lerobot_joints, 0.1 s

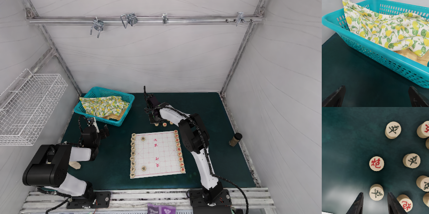R joints 32 129 101 -39 6 16, 452 -30 46, 38 12 -91, 27 -96 -2, 35. L joints -1 89 21 43 -13 -7, 376 330 79, 88 21 -42, 24 -97 1, 93. Camera -127 -52 872, 64 -1 -77, -2 -100 0
{"right_j1.pos": 32.3, "right_j2.pos": 128.7, "right_j3.pos": 101.0, "right_j4.pos": -39.0, "right_j5.pos": 6.0, "right_j6.pos": 16.0, "right_grip.pos": 37, "left_j1.pos": -1.3, "left_j2.pos": 88.6, "left_j3.pos": 20.6, "left_j4.pos": 42.7, "left_j5.pos": -13.3, "left_j6.pos": -6.7, "left_grip.pos": 100}

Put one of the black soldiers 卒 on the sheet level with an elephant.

{"right_j1.pos": 32.4, "right_j2.pos": 128.3, "right_j3.pos": 100.4, "right_j4.pos": -38.9, "right_j5.pos": 6.3, "right_j6.pos": 16.1, "right_grip.pos": 37, "left_j1.pos": -1.3, "left_j2.pos": 88.6, "left_j3.pos": 20.6, "left_j4.pos": 42.7, "left_j5.pos": -13.3, "left_j6.pos": -6.7, "left_grip.pos": 100}
